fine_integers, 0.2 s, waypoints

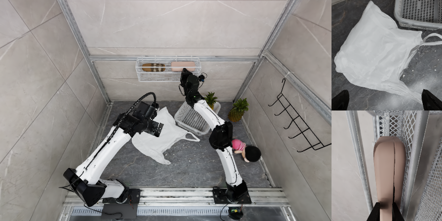R 657 -59 390, 98 8 16, 16 1 -99, 16. L 287 135 288, 51 -24 -83, -43 -90 0, 93. Camera -120 68 897, 65 0 -76, 0 -100 1
65666,-5908,39008,-11268,10327,-12240,1607,28694,13487,28828,28153,-6381,8704,9251

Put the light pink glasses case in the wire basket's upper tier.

64159,-5798,39516,-10764,11337,-12878,1557,28667,13469,28817,28139,-6385,8695,9320
